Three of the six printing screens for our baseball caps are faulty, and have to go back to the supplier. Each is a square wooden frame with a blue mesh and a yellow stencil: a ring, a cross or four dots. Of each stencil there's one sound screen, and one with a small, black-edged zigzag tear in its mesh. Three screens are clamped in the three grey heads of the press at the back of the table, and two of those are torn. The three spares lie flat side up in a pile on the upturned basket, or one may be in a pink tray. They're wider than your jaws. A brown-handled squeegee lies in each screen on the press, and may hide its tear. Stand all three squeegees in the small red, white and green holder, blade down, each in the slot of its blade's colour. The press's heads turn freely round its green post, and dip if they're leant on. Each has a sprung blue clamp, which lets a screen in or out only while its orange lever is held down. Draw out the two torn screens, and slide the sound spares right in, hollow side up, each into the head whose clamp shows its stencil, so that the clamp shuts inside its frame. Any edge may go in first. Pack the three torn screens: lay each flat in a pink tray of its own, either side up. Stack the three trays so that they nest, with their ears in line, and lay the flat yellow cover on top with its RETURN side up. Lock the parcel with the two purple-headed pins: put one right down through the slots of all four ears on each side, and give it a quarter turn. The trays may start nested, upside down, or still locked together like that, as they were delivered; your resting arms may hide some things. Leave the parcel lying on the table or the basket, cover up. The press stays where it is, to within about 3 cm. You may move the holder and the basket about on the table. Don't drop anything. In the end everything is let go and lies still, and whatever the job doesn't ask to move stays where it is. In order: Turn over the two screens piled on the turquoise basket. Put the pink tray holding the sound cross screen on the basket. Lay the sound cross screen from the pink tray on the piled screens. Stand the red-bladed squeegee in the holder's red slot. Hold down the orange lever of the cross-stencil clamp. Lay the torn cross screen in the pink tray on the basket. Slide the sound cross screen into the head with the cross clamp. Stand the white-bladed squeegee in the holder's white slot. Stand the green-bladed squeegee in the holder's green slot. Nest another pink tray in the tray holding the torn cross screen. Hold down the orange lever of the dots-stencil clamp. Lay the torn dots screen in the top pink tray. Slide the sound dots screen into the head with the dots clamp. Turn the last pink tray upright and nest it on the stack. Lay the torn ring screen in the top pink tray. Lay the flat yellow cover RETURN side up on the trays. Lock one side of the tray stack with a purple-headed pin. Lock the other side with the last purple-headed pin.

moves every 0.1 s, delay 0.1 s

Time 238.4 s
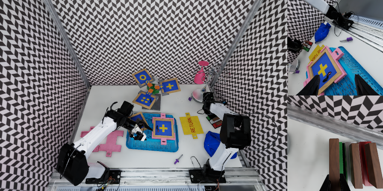C551 R627711376557579523536501407014 L506675323583551476447555435060

R499512495497501501490
R500511495497500501490
R500510496
R500506498
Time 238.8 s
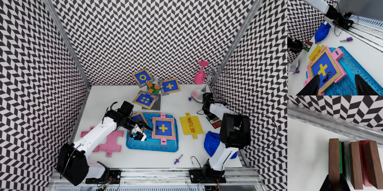C551 R627714375556580521535500406014 L506675323583551476447555435060

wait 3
R498500500
R495500499
R494500499
R493500498
R494500497499501502490
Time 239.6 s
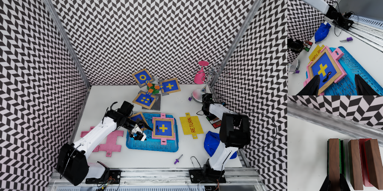C551 R626714375556580521536499407014 L506675323583551476447555435060

R496500496499501504490
R497500496498501507490
R497500497497501509490
R496501499496500510490
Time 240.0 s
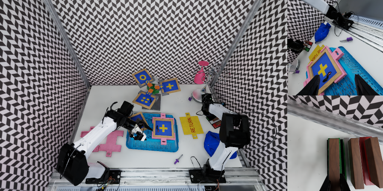C551 R626715374554582520535499406014 L506675323583551476447555435060

R498502500496500511490
R499505500497500509490
R499508499497500508490
R498508499498500506490
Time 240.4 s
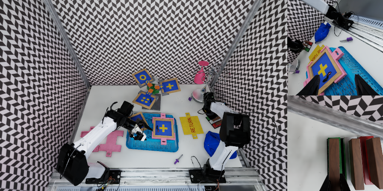C551 R626715375549585518535500406014 L506675323583551476447555435060

R498508498498499505490
R498506498498499505490
R498505498498499504490
R498504498498499504490
